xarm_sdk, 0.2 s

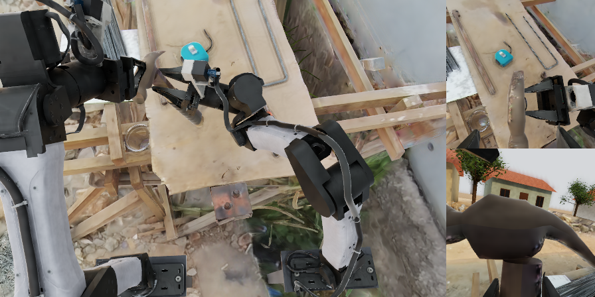R 385 148 291, 19 95 26, 96 -24 17, 34. L 335 185 412, 72 -34 -61, -33 -93 14, 63. Camera -22 23 872, 39 0 -92, -4 -100 -1
right.set_servo_cartesian([384.5, 147.7, 290.9, 33.0, -71.9, -135.9])
right.set_gripper_position(313)
left.set_servo_cartesian([335.1, 185.4, 411.7, 166.7, -51.3, -8.8])
left.set_gripper_position(584)

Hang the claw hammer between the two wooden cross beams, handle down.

right.set_servo_cartesian([390.4, 145.1, 324.6, 29.7, -67.0, -136.1])
right.set_gripper_position(0)
left.set_servo_cartesian([334.4, 182.6, 417.4, 166.1, -52.2, -9.0])
left.set_gripper_position(574)
